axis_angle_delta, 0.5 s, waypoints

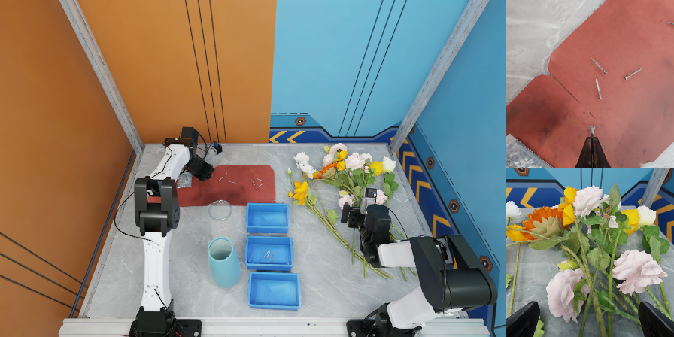R 380 -314 84, 90 -14 -41, -13 -99 6, 94. L 531 235 59, 25 -29 -92, -70 -72 3, 1. Camera -121 55 900, 63 1 -77, 0 -100 -1

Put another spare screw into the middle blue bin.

right position: 0.0 0.0 0.0
left position: 0.1 0.3 3.1; rotation: -0.15 -0.97 -0.18 2.9; gripper: 0.0
